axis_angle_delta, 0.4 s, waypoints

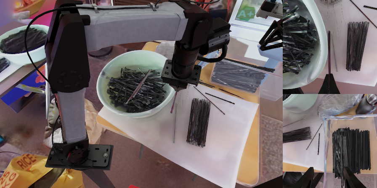R 333 -214 221, 8 54 -84, 90 -40 -18, 50. L 178 84 161, 15 -3 -99, -27 -96 -1, 3. Camera -185 172 574, 63 5 -78, 5 -100 -3

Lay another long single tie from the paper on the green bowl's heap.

right position: 0.0 0.0 0.0; gripper: 5.0
left position: 0.9 3.3 3.2; rotation: -0.42 -0.44 -0.80 2.6; gripper: 0.0
